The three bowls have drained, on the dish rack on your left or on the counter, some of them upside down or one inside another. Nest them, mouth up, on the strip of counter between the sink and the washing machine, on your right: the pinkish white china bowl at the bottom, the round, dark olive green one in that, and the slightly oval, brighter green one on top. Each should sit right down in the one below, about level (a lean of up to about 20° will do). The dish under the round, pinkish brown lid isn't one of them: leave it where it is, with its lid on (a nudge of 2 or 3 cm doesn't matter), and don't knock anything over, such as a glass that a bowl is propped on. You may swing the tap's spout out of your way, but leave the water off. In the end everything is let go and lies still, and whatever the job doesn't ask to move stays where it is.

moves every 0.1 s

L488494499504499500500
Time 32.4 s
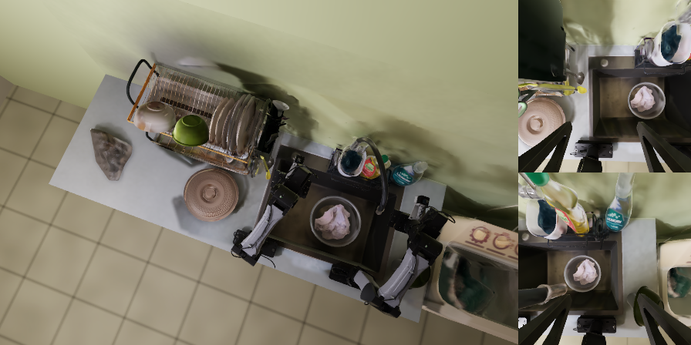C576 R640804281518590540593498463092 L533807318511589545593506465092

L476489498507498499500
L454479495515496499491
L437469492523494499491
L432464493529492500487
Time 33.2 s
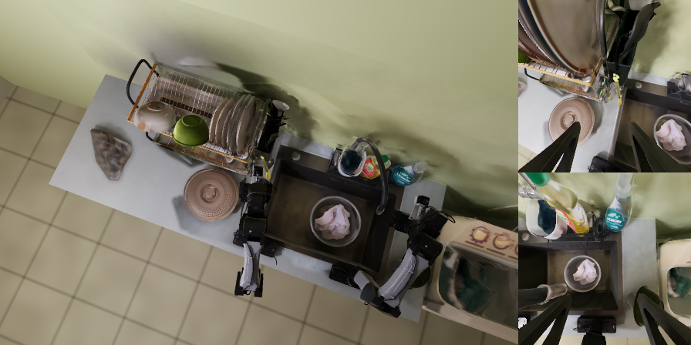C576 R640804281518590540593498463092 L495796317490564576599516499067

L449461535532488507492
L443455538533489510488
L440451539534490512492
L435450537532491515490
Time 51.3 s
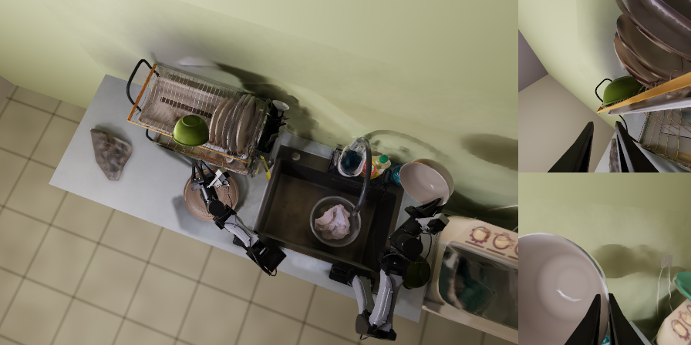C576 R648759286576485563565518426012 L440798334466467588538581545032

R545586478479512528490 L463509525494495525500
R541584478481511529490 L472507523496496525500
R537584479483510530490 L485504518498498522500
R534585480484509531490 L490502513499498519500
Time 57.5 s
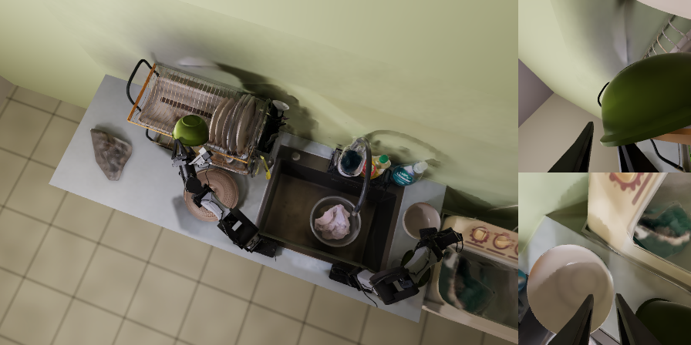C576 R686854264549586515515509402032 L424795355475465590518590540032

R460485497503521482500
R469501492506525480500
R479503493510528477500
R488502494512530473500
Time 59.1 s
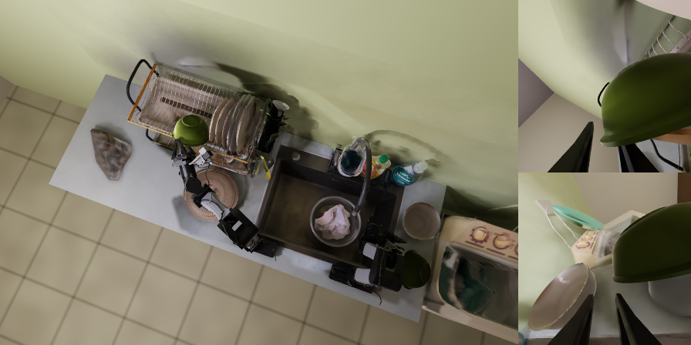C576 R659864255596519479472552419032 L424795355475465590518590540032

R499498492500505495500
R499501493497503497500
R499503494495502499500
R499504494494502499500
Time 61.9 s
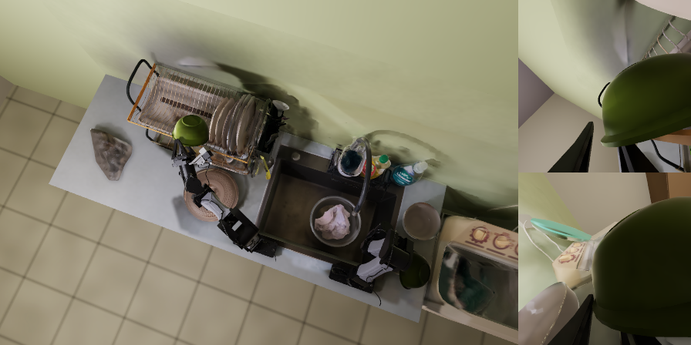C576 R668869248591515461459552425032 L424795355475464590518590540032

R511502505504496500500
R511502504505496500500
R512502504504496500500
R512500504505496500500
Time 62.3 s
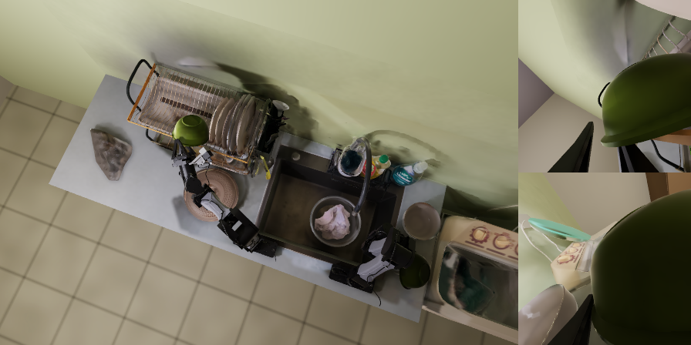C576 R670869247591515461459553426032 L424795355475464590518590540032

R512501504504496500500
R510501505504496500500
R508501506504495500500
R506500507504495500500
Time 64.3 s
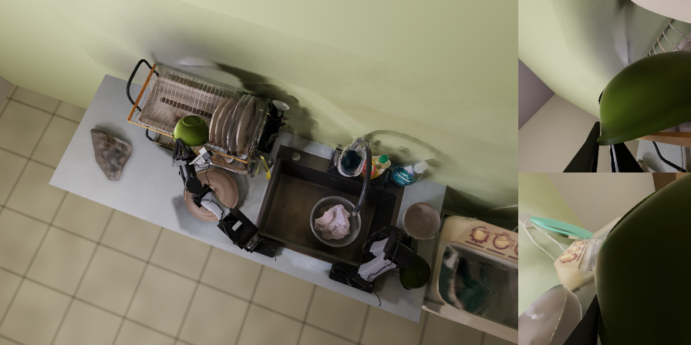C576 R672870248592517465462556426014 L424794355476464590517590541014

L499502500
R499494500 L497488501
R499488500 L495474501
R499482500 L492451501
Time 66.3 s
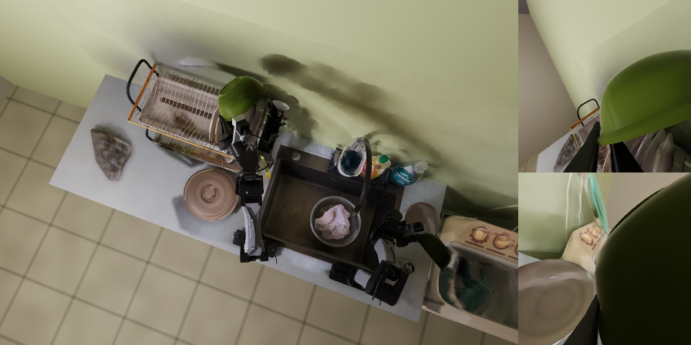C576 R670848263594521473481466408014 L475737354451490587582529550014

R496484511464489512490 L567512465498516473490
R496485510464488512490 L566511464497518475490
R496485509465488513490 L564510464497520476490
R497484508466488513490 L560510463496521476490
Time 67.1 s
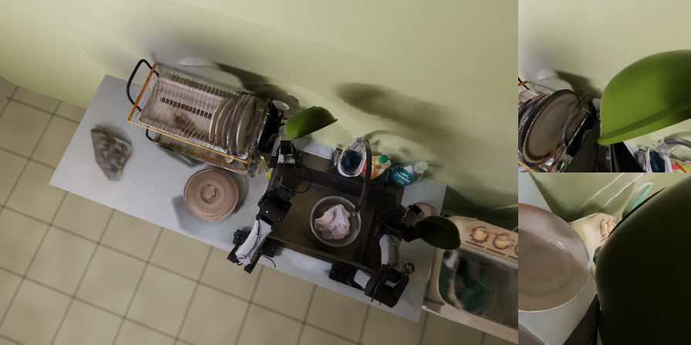C576 R671845268593530477516414452014 L526747340503515599600492498014

R500487500466489513490 L559512459489524478490
R501488498466489513490 L560513457487524478490
R502487497466489513490 L561513457485524478490
R502489497466489514490 L562513455483524479490
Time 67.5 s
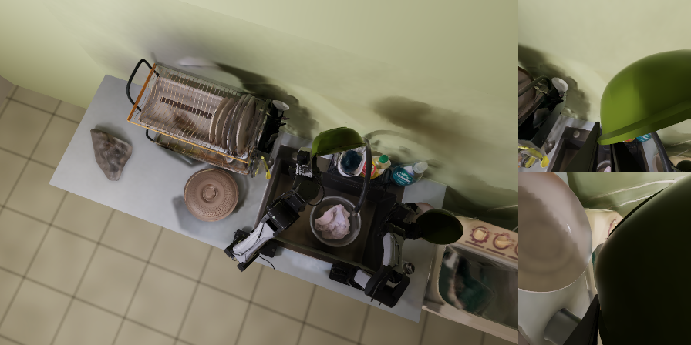C576 R672843268591535477532407484014 L548752327533525591592472474014

R502491497466489514490 L564514454481523479490
R503493497466489515490 L566515453479522480490
R503494497465488515490 L567516452477521481490
R503493497465488515490 L566515451476519482490
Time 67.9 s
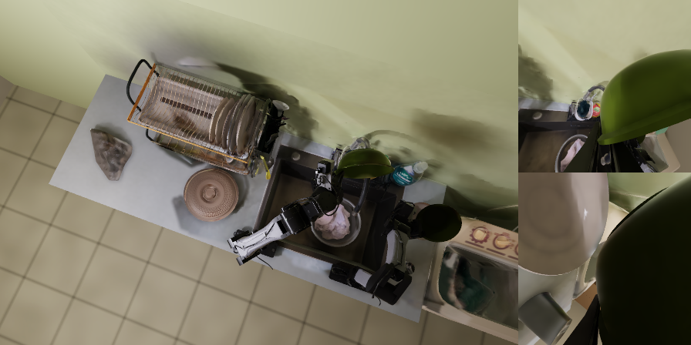C576 R674843268588541475546413519014 L571758313559534573577450461014

R503493498466488515490 L565512450475517482490
R503493498468488514490 L560509453476514483490
R503493497470489513490 L555505457477511483490
R502493497474490511490 L546500465480507484490
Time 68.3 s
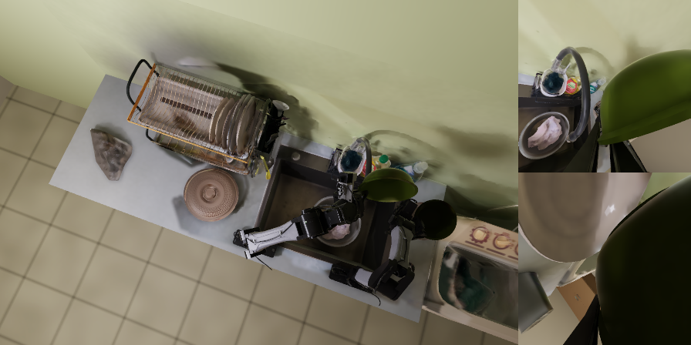C576 R675844269585545472553430548014 L592766298573543553566434464014

R502493498477492510490 L540494470483505484490
R502492499482494507490 L530489478487503485490
R502491499485495505490 L523486483490502486490
R500491498490497503490 L514484490494501488490
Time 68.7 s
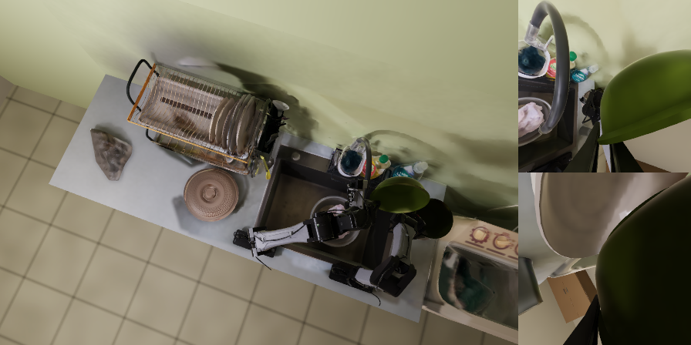C576 R676845269583547470554444563014 L601769291578544545559425472014

R500490498494499501490 L508482495497501490490
R500489499497500500490 L504482498499501492490
R501489499 L503484499500501493490
R501489499 L502485500500500493490
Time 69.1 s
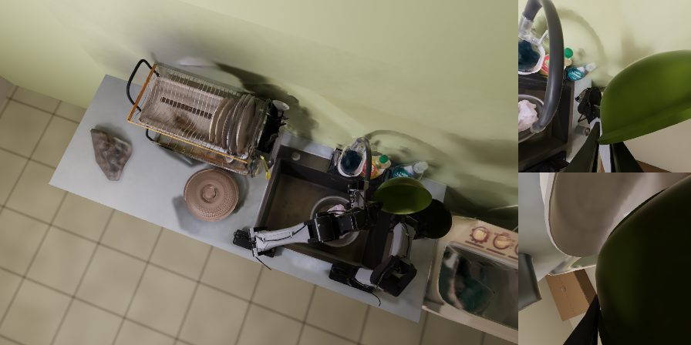C576 R676845269583547470554446565014 L602768290579543544557422473014

R501489499 L502487500501500494490
R500490499 L501488500501500495490
R500493499 L500491500501500497490
R499495498 L499494500
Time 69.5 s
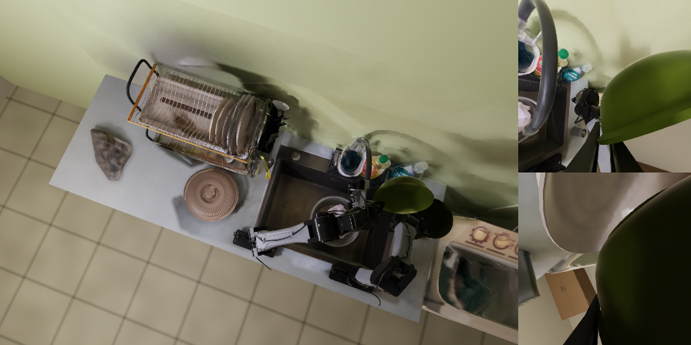C576 R676844269583547469554447565014 L603766290581540544554420473014

R500496499 L499496500
R500496499 L499498500
R501496500
R501496500
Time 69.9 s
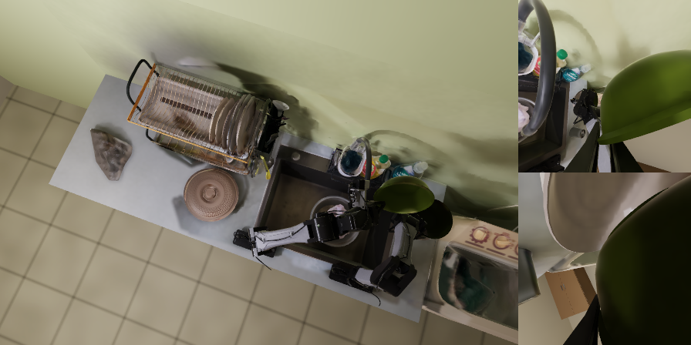C576 R676844269582547469555448566014 L603765290581539544553420473014

R501496500
R501497501
R500497501
R500498501
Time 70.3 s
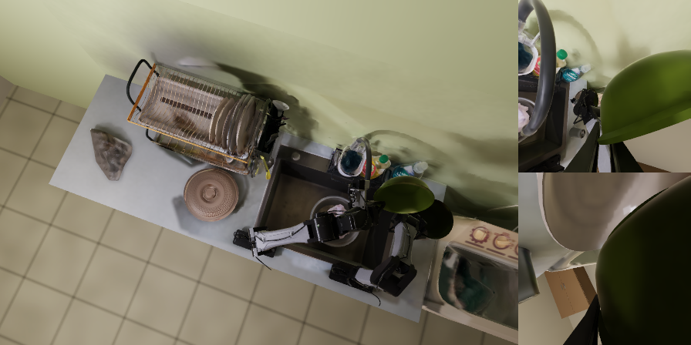C576 R676843269583546468554448566014 L603765290581539544553420473014

hold
hold
hold
R500509501
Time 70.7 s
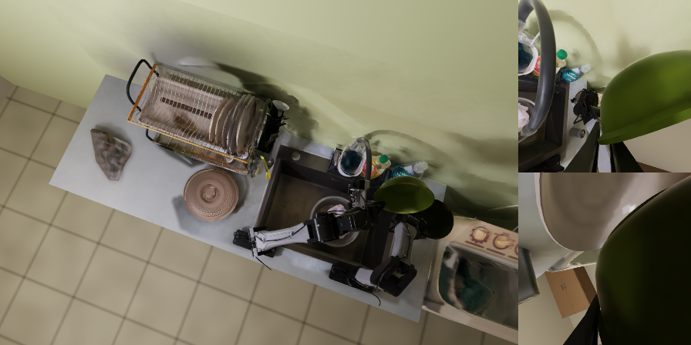C576 R676843269583546468554447565014 L603765290581539544553420473014

R500520501
R499528499
R499535498
R499535499
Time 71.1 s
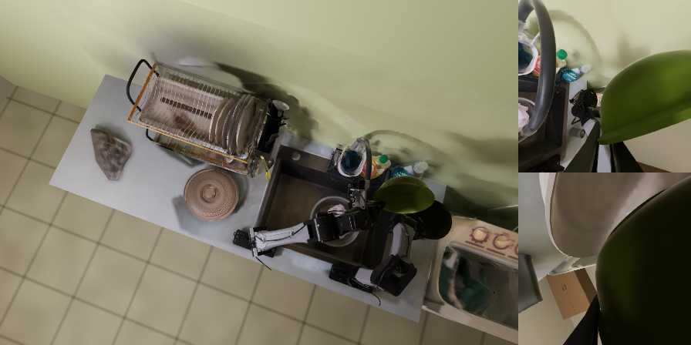C576 R676847268583546469554446565014 L603765290581539544553420473014

R500532501
R500529501
R500527500
R499523499
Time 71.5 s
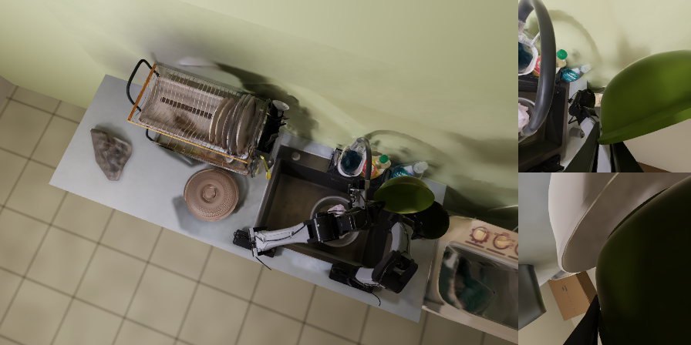C576 R676852269583546469554445564014 L603765290581539544553420473014

R499519499
R498516498
R498516497497499502490
R498516497497499502519
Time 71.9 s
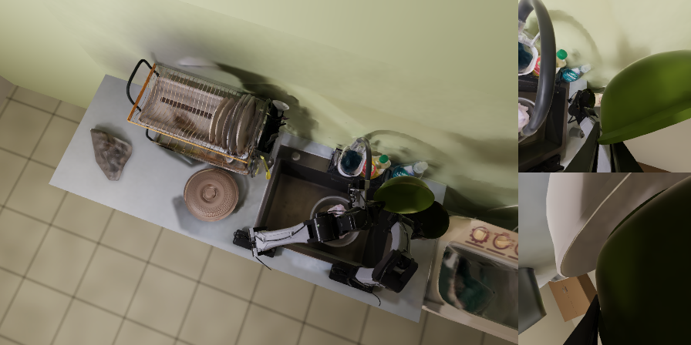C576 R677853269584546469554444563014 L603765290581539544553420473014

R498516497497499502519
R498513498497499502516
R499508499497499502500
R499504499
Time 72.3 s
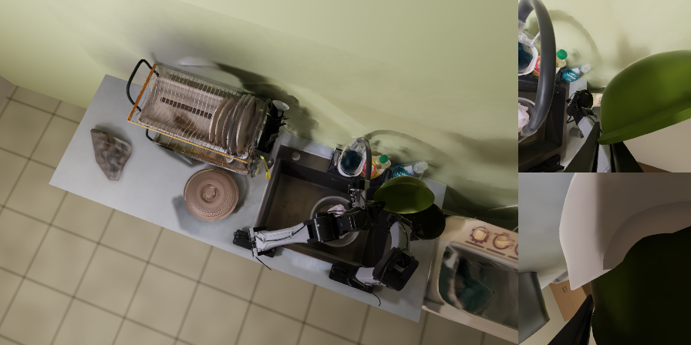C576 R676856269583546469554445564031 L603765290581539544553420473014

R499502499
R499502499
R499502499
R493498501
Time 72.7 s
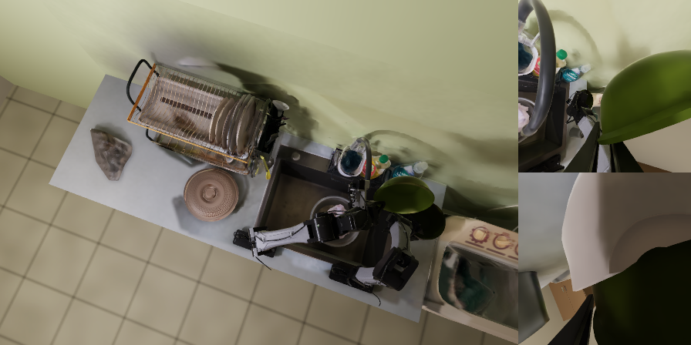C576 R676856269583546469554446565031 L603765290581539544553420473014

R488494504
R483489506
R480484508
R478476509502502500500
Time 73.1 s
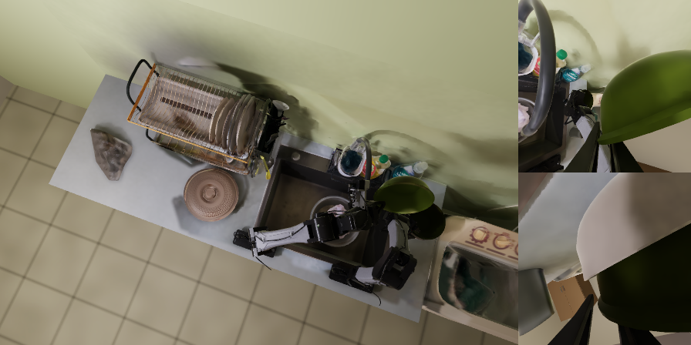C576 R672855271584546470553447567031 L603765290581539544553420473014

R476472508503503500500
R475467502511507502500
R476464496518510505500
R478462489526513508500
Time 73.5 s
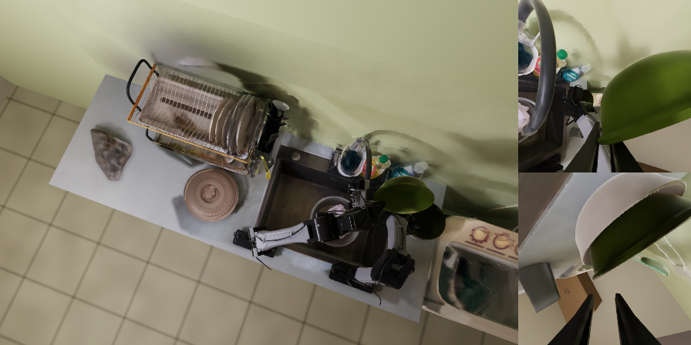C576 R667847274582549471556442559031 L603765290581539544553420473014

R479460487533514510500
R478462487536514512500
R478466487536514514500
R477468487536514516505
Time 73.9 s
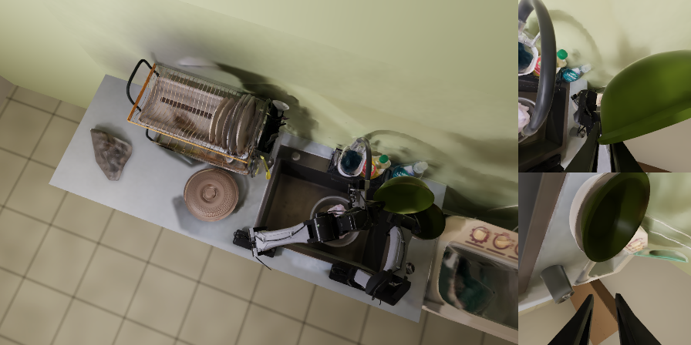C576 R663835270575563481565431532032 L603765290581539544553420473014

R476467488536513516505
R473465489538512516505
R472463490538511516500
R470461491539510516500
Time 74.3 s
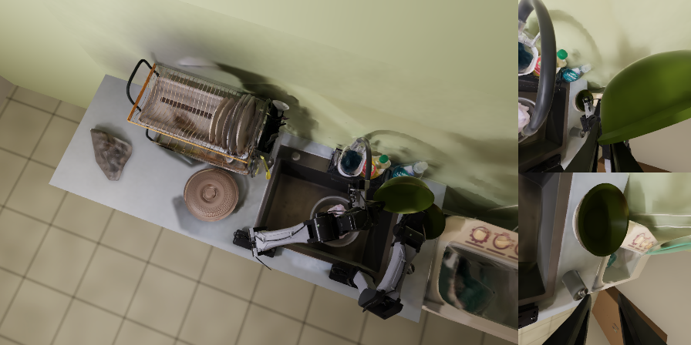C576 R659825265566575495575434501038 L603765290581539544553420473014

R469459493540508515500
R467457495541506515500
R465454496541505514500
R464449499542503513505
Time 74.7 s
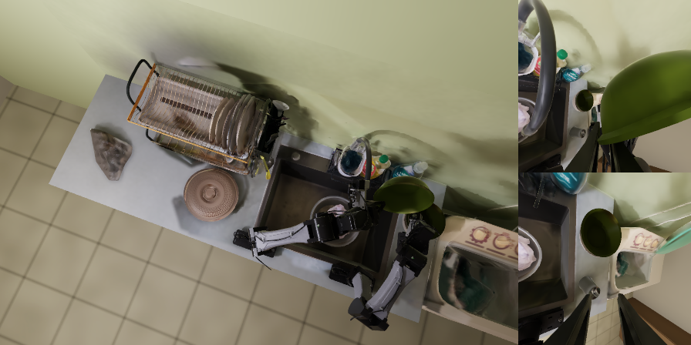C576 R653813260560578517579445473039 L603765290581539544553420473014

R463446500543502512505
R462443502543500511500
R461439504544498509500
R459435506544495508500
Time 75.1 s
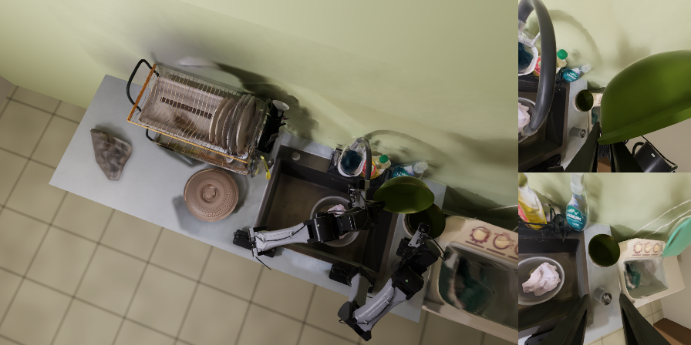C576 R647798257557570542580463452042 L603765290581539544553420473014

R458431508544493506500
R456426511544490505505
R455422513545487504505
R455417517545484503500
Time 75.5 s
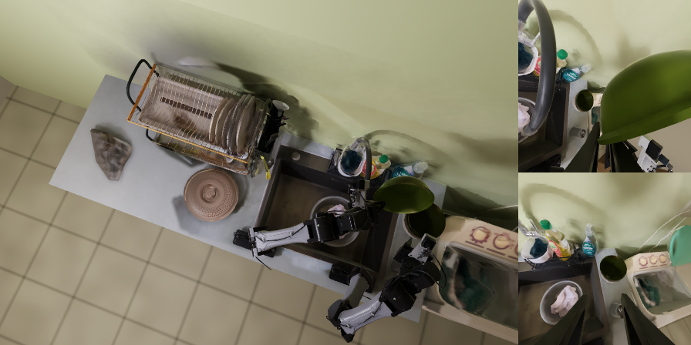C576 R639782256555553564581486443047 L603765290581539544553420473014

R455413521545481502500
R456414529543475504500
R458415530541472505500
R466426529535470508500
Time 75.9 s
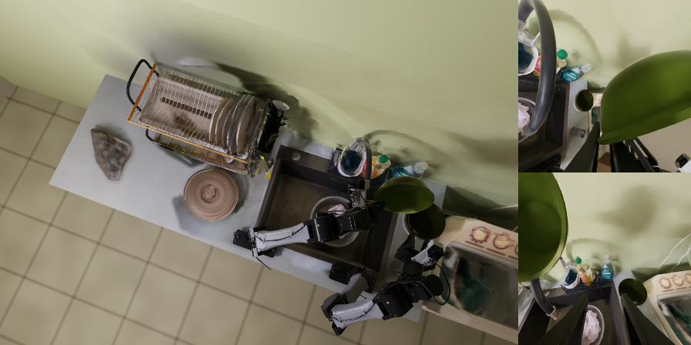C576 R632765261543529585587511452047 L603765290581539544553420473014

R473438529529469511500
R479452524522471511500
R479460520518472510500
R477466512514476506500
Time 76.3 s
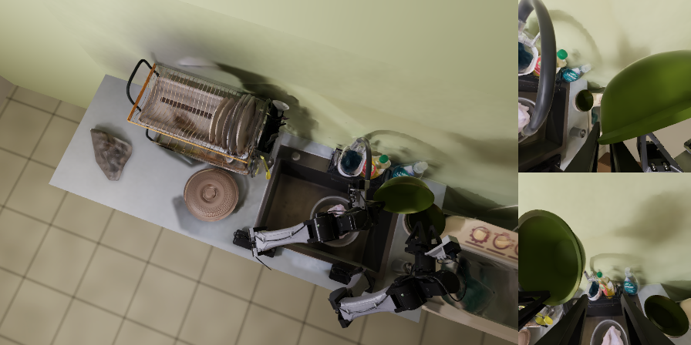C576 R635758269522519596591532473047 L603765290581539544553420473014

R476469506512480503500
R475472501509484499500
R475475499508488497500
R476477498507490495500
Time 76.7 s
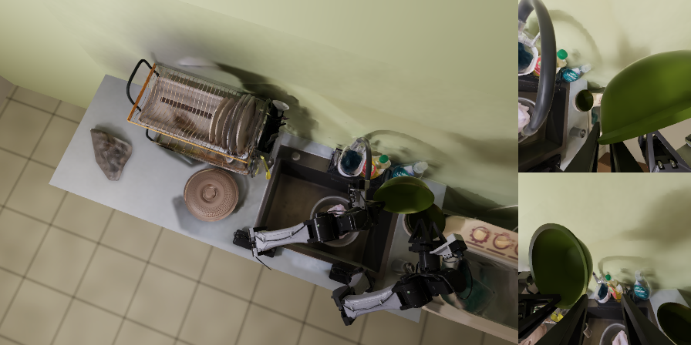C576 R635755271514515598591538482047 L603765290581539544553420473014

R477480497506492495500
R478482497505492495500
R478483497505492496500
R480484497504493496500
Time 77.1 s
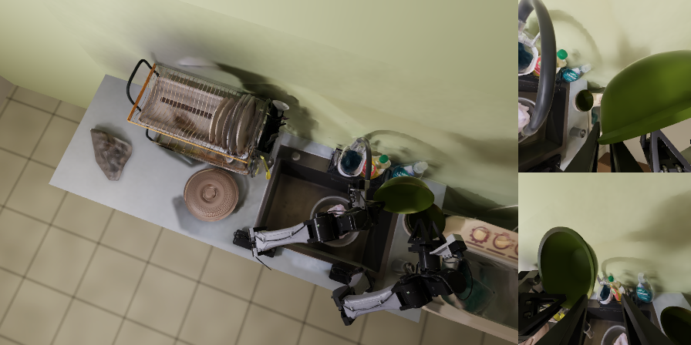C576 R633753271510512599592537486047 L603765290581539544553420473014

R485488498503495497500
R491494498502497498500
R496499499
hold
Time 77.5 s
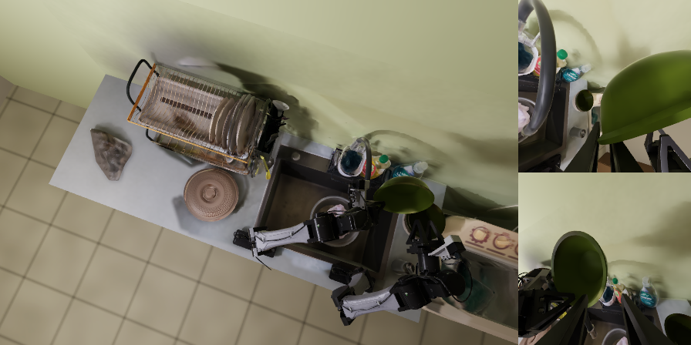C576 R630750271506509599593535491047 L603765290581539544553420473014

R502503500
R503504501
R503504501
R503504501
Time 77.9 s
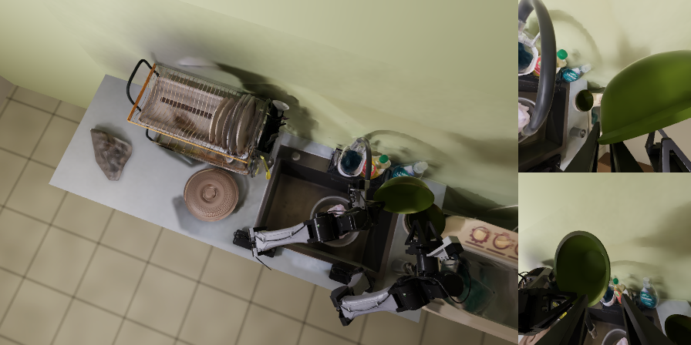C576 R629750271506509599594534491047 L603765290581539544553420473014

R503503501
R503503501
R503501500
R503501500
R502501500
R502501500
R503500503499503501500
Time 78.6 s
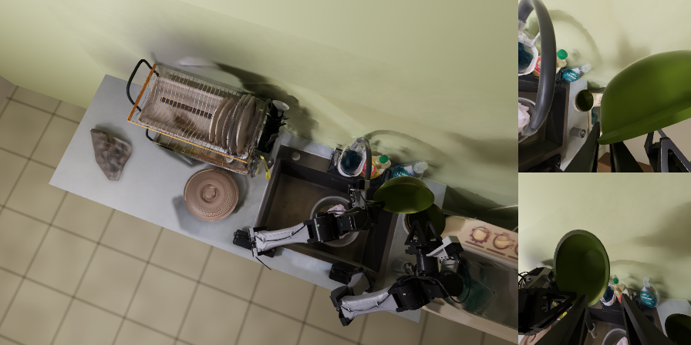C576 R629750271506509599593535491047 L603765290581539544553420473014

R503500506498504501500
R504499509498506501500
R505498512498507501500
R507497512498508500500
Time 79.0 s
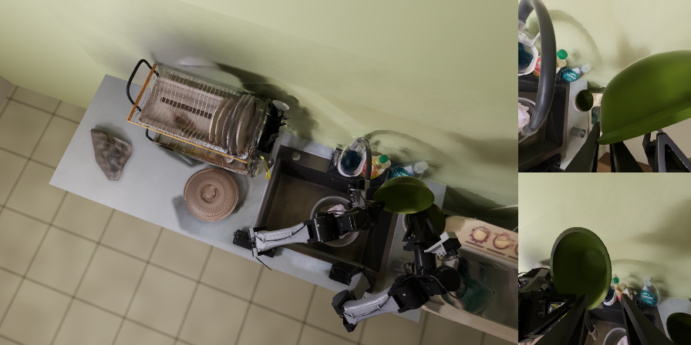C576 R628751274507511599593536489047 L603765290581539544553420473014

R509496513499508500500
R511496514500507499500
R510495515501506499500
R510494515502505498500
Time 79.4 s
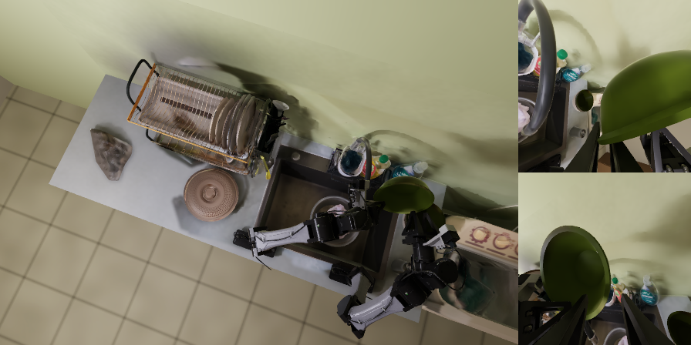C576 R628752278510514599592536486047 L603765290581539544553420473014

R509494515502504498500
R509495510502504498500
R508495507502503499500
R507496504502503499500
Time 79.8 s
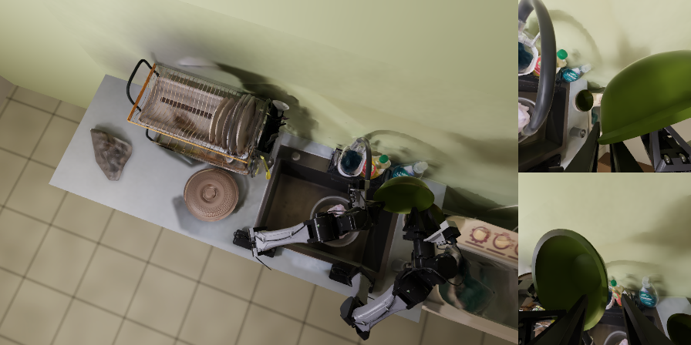C576 R629752280512513598592536484047 L603765290581539544553420473014

R504495503
R503496503
R502495503
R501496502501500499460
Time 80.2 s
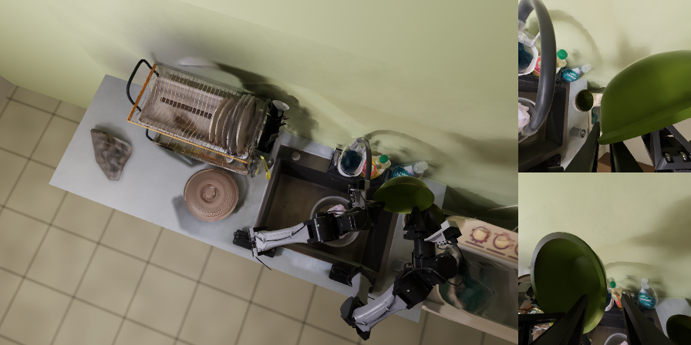C576 R630751281513512598592536483037 L603765290581539544553420473014

R501498502501500499460
R501499501500500499473
R502499500500501499489
R502499500500501499489
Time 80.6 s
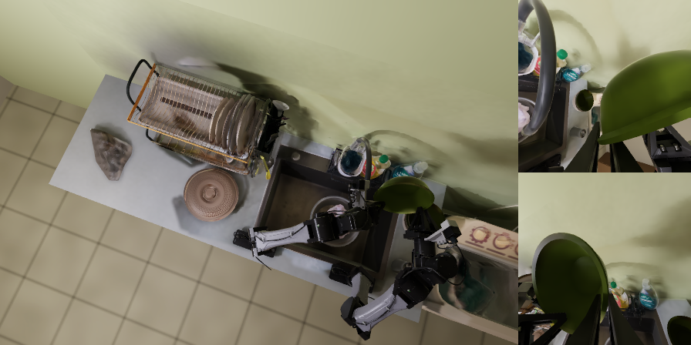C576 R630751281512512598592536484011 L603765290581539544553420473014

R502499500500501499489
R502499500
R502499500
R502499500
R502499500
R502499500
R502499500
R502499500
R502499500
R502499500
R502499500
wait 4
L499500500500500500519
L500500500500500500519
L500500500500500500516
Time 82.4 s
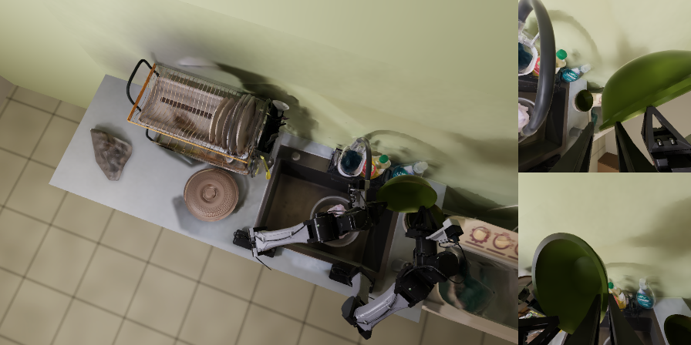C576 R633752282516514598591536480011 L603765290581539544553420473031

R493497498
R488495496502496499490
R488495495502496499490
R489495495502497499490 L493497496
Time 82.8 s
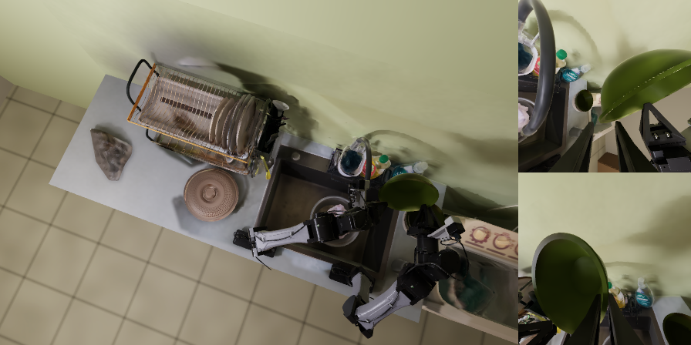C576 R633752283516515598591536479011 L603765290581539544553420473031

R490495495502497499490 L486495492
R492497498501497500490 L479492490
R495499500 L475493490
R509510502497502503490 L478497494
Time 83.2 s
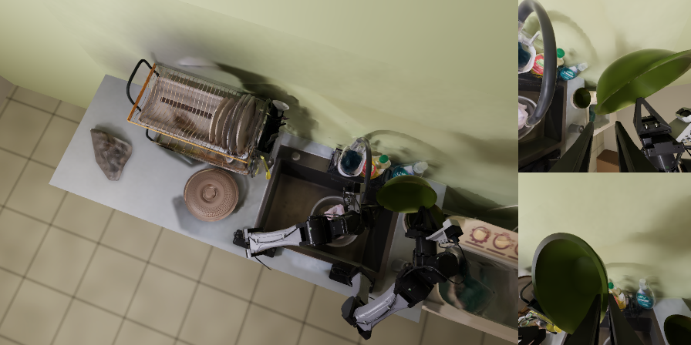C576 R632751282515513598592535481011 L598760285584536542550418471031

R520519502494506506490 L483502497499498503500
R538537500489512511490 L491507501499497504500
R553554499484517516490 L495509503499496504500
R560571497479519521490 L498508504499496503500
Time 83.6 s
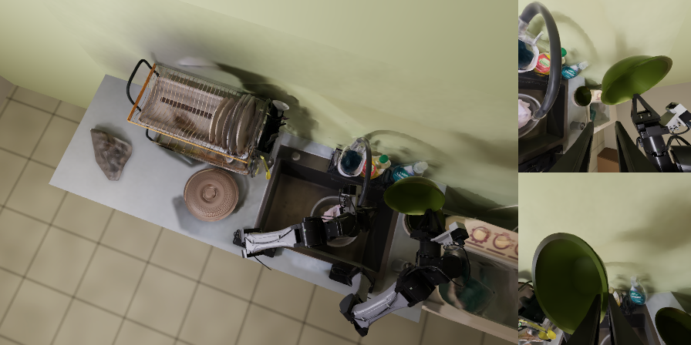C576 R639755280525517595588538470011 L595760284584537541550419470031

R564583497476520525490 L498507504499496502500
R564590494474520527490 L498506505499496502500
R561591489474520528490 L499506505499496502500
R557592485474519528490 L499506504499497502500
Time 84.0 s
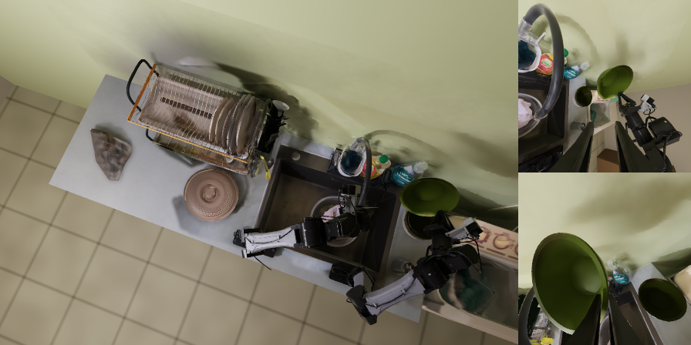C576 R659776280534544583570548446011 L594760284583537542551419472031

R551590482475517528490 L500505503
R547591480475516528490 L501504502
R544593479474515528490 L501503501
R540595476475513528490 L502503501
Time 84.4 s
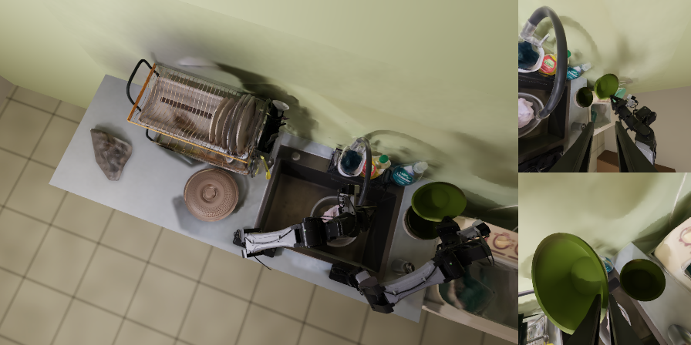C576 R675797277533566567549549428011 L594761285582538543552419473031

R536594474475512528490 L502503500
R530588473477510526490 L502502500
R524582473479508524490 L502502500
R515569474482506520490 L502502500
